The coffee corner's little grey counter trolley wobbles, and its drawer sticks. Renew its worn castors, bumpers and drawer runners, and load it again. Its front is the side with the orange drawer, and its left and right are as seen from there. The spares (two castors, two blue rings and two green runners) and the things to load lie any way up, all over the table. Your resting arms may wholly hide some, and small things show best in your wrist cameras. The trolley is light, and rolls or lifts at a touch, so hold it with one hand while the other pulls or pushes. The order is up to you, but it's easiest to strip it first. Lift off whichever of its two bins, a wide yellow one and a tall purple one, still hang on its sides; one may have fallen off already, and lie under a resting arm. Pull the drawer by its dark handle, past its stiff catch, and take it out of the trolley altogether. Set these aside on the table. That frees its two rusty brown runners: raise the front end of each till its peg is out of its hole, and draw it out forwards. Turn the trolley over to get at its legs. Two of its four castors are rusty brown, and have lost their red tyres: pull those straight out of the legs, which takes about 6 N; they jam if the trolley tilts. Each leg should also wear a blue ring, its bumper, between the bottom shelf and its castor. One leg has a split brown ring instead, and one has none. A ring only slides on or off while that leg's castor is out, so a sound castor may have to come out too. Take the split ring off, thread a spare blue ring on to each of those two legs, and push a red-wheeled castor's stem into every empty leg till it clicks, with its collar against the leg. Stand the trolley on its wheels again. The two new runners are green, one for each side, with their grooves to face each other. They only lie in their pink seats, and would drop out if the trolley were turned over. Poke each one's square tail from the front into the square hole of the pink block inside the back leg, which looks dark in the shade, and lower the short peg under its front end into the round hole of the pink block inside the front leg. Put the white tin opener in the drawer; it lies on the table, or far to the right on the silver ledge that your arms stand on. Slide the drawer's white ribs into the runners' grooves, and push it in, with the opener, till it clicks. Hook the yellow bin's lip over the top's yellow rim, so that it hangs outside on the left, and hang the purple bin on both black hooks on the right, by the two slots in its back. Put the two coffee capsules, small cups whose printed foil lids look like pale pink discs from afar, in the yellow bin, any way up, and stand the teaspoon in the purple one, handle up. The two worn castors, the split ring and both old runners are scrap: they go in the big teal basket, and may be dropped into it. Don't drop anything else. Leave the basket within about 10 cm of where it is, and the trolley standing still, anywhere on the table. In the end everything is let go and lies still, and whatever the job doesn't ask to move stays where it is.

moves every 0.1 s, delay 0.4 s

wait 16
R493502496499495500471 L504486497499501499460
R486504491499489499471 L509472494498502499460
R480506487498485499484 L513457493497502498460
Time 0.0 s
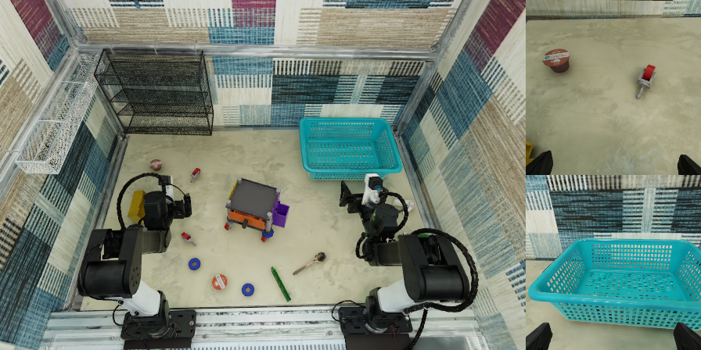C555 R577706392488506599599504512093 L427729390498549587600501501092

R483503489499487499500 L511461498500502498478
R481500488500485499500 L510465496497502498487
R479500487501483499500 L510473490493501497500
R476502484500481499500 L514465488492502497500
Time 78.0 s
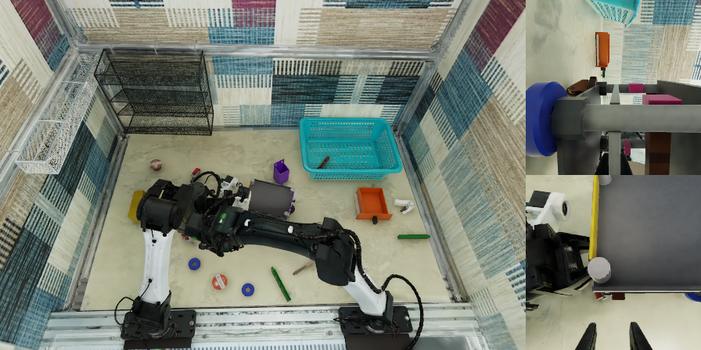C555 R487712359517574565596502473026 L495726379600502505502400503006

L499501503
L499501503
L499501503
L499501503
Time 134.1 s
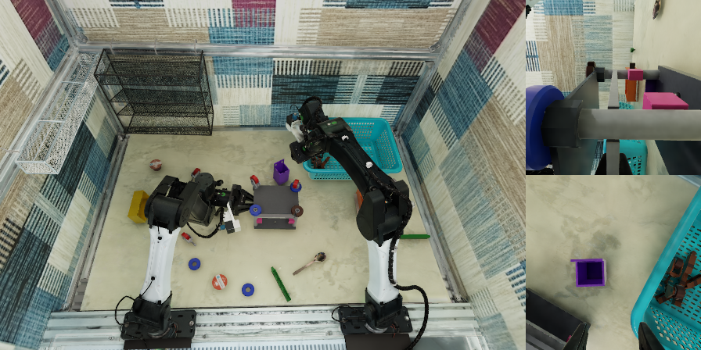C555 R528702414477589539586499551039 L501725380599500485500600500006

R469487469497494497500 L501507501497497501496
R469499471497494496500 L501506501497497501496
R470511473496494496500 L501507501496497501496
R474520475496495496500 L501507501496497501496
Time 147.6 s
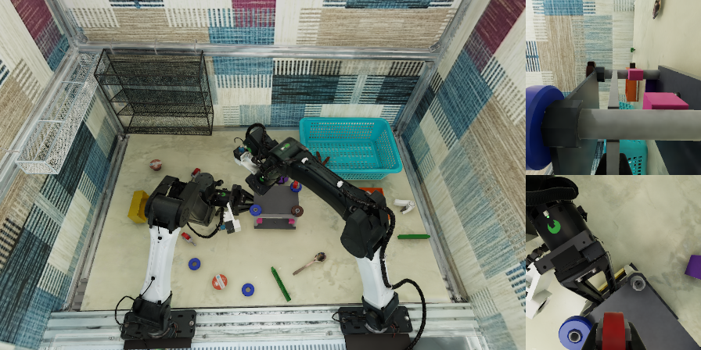C555 R497703380471593523566502575019 L501724380599500485500600501006

R504500487504502501490 L500507501496497501496
R502496489505501501490 L500507501496497501496
R501493491505501502490 L500507501496497501496
R501493492505501502490 L500507501496497501496
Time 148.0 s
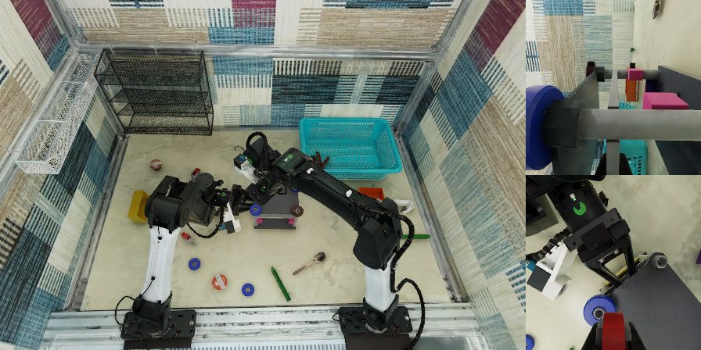C555 R497704374471593524567502575019 L501724380599500485500600501006

R503495492505501501490 L500507501496497501496
R503496492505501501490 L500507501496497501496
R503495493505501501490 L500507501496497501496
R502494495504501501490 L500507501496497501496
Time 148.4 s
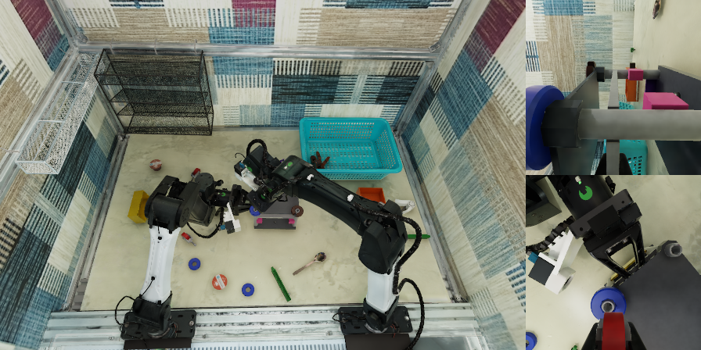C555 R497705370471593524567502574019 L501724380599500485500600501006

R502492498504501501490 L500507501496497501496
R502492499504501501490 L500507501496497501496
R503492499504500501490 L500507501496497501496
R503493499504500501490 L500507501496497501496
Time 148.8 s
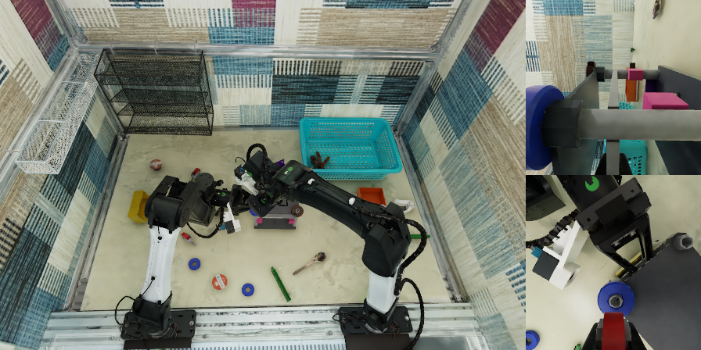C555 R498706368471593524567502574019 L501724380599500485500600501006

R502492499505500501490 L500507501496497501496
R502493499504500501490 L500507501496497501496
R501495500 L500507501496497501496
L500507501496497501496
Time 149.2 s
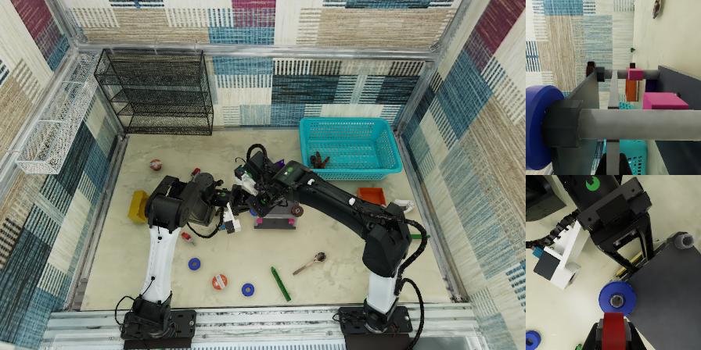C555 R498706368471592524568502574019 L501724380599500485500600501006

R501503501 L500507501496497501496
R501503500 L500507501496497501496
L500507501496497501496
L500507501496497501496
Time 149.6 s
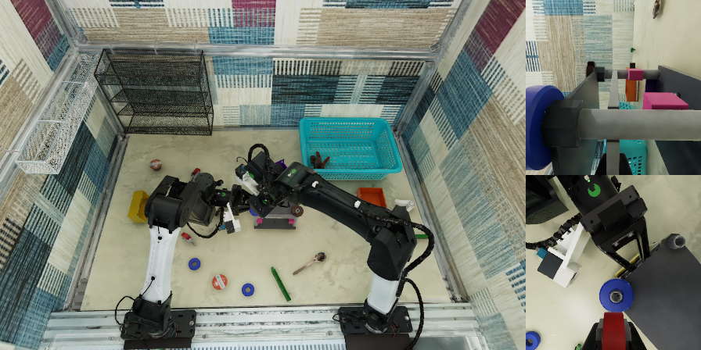C555 R498703367469591528568500574019 L501724380599500485500600501006

L500507501496497501496
R499503503 L500507501496497501496
R498504506 L500507501496497501496
R497505508 L500507501496497501496
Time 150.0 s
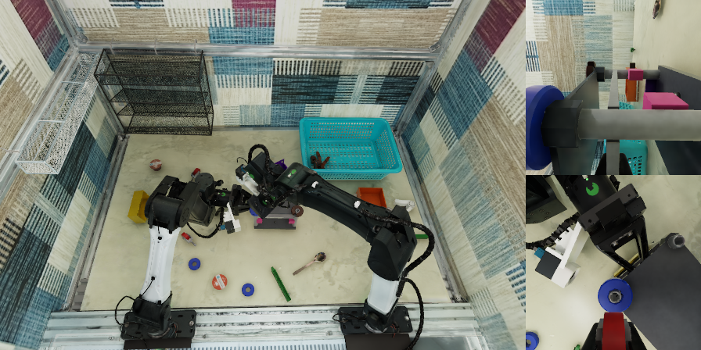C555 R498704368470591528568500574019 L501724380599500485500600501006

R495507509500501499490 L500507501496497501496
R493509510 L500507501496497501496
R492510511 L500507501496497501496
R493508511 L500507501496497501496
R494505509 L500507501496497501496
R495502508 L500507501496497501496
R496502508 L500507501496497501496
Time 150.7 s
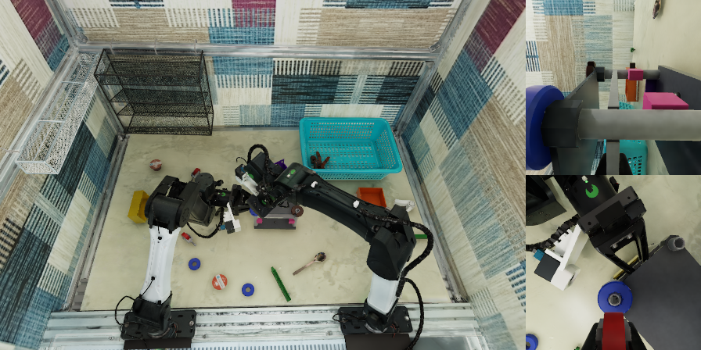C555 R497705368470591528568500574019 L501724380599500485500600501006

R496502508 L500507501496497501496
R496503507 L500507501496497501496
R497503506 L500507501496497501496
R499503504 L500507501496497501496
R500502502 L500507501496497501496
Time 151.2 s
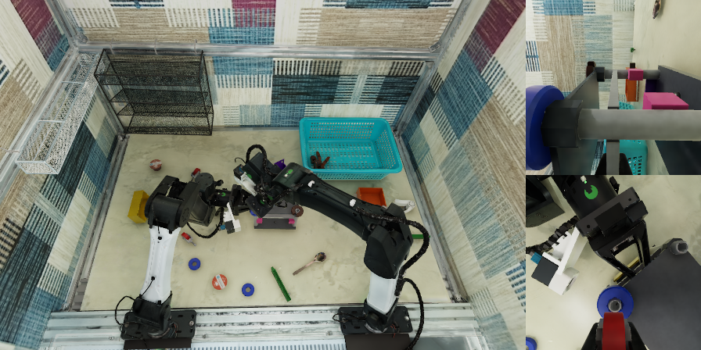C555 R496705369470591528568500574020 L501724380599500485500600501006

L500507501496497501496
L500507501496497501496
L500507501496497501496
L500507501496497501496
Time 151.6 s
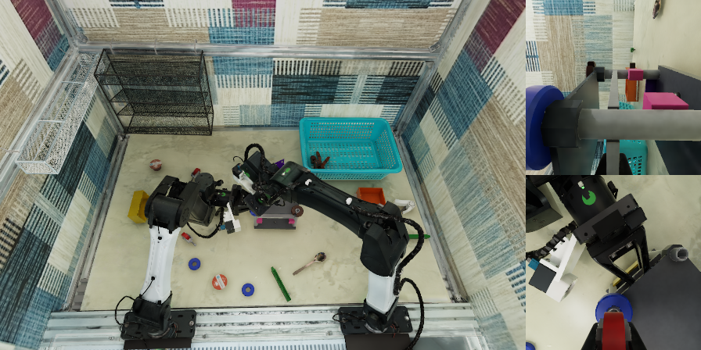C555 R496706370471591528568499573020 L501724380599500485500600500006

L500507501496497501496
R500501500 L500507501496497501496
R500503500 L500507501496497501496
R500506500 L500507501496497501496
R500508500 L500507501496497501496
R501511499 L500507501496497501496
R502516498 L500507501496497501496
R504519497 L500507501496497501496
R504518497 L500507501496497501496
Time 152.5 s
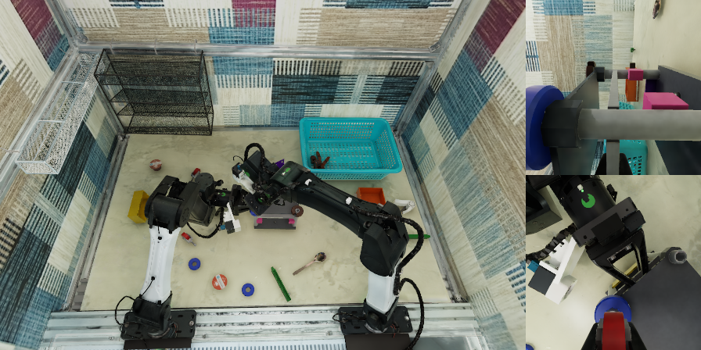C555 R495706371469591529568499573020 L501724380599500485500600500006

R504519497 L500507501496497501496
R505522496498500498490 L500507501497497501496
R506524495497500497490 L500507501497497501496
R508525493496500496490 L500507501497497501496
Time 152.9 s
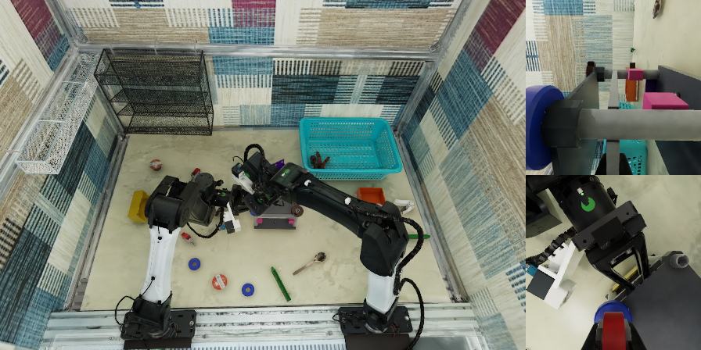C555 R494707372468590530568499573020 L501725380599500485500600500006

R510525492495500495490 L500507501496497501496
R511525491495500494490 L500507501496497501496
R512525490494500494490 L500507501496497501496
R512525490494500493490 L500507501497497501496
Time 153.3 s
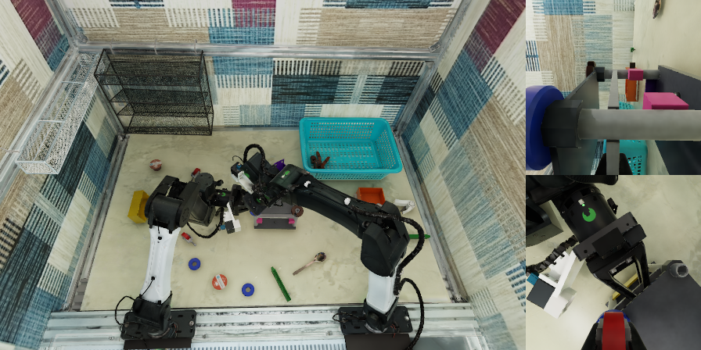C555 R493707373466588532568500573020 L501725380599500485500600500006

R513523489494500493490 L500507501496497501496
R514521488493500493490 L500507501496497501496
R513518488494500493490 L500507501496497501496
R513514488494500493490 L500507501496497501496
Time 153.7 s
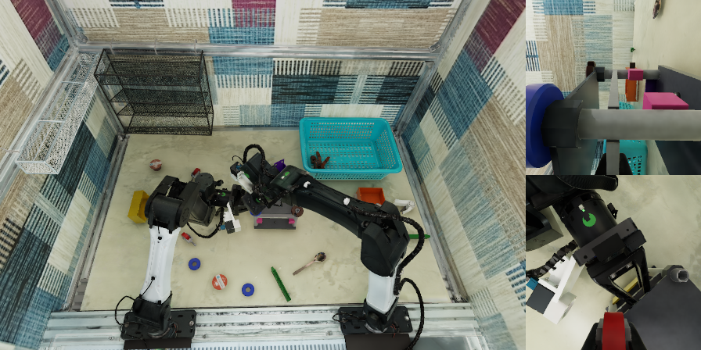C555 R492708374464587533568500573020 L501725380599500485500600500006

R512511489494500493490 L500507501496497501496
R511509489494500494490 L500507501496497501496
R510505490496500495490 L500507501495497501496
R509505491496500495490 L499507502495497502496
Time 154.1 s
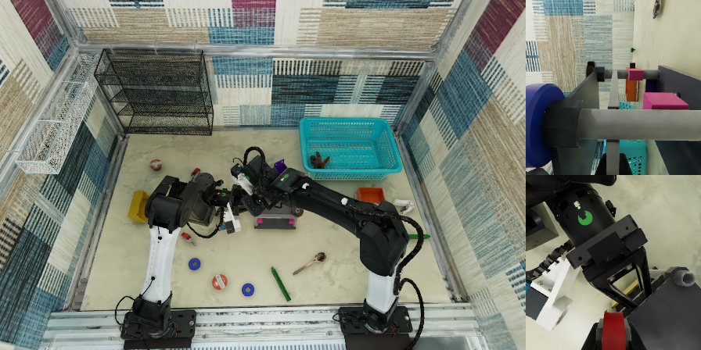C555 R492711374465588533568500573020 L501724380599500485500600501006

R509505491496500496490 L499508502495497502496
R508504492496500496490 L499507503495496502496
R508504492496500496490 L498507503494496502496
R507504492496500497490 L498507503494496502496
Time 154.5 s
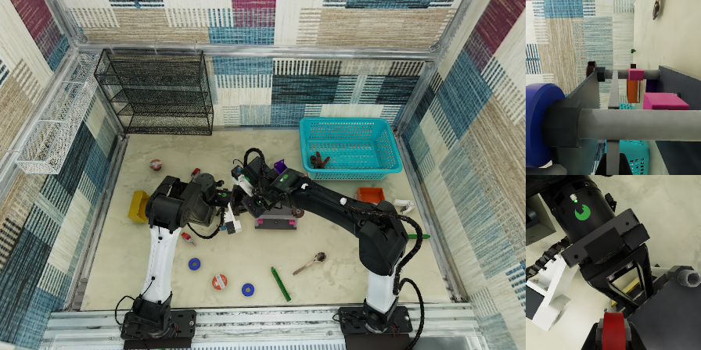C555 R493712373467589532568499573020 L502724379599499485501600503006

R507504492496500497490 L498507503494496502496
R507504492496500497490 L498507503494496502496
R507504492496499497490 L498508503494496502496
R507504492496499497490 L498508503494496502496
R507504492496500497490 L498507503494496502496
R507504492496500497490 L498507503494496502496
R507504491496499497490 L498507503494496502496
R505503491496499497490 L499507503494496502496
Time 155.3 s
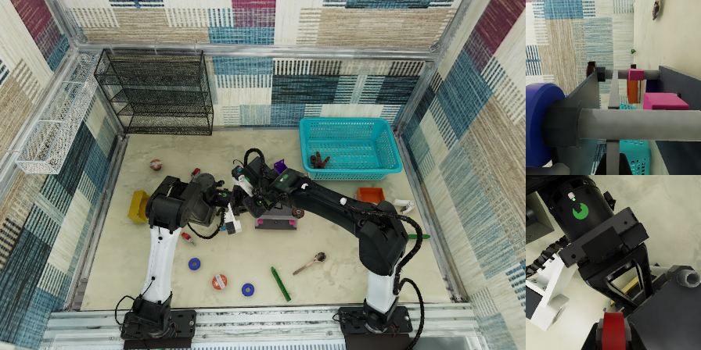C555 R494712373467589532568499573020 L502724379599500484501600503006

R505503491496499497490 L498507503494496502496
R505502491496499497490 L498507503494496502496
R505501491496499497490 L498507503494496502496
R505501491496499497514 L498507503494496502496
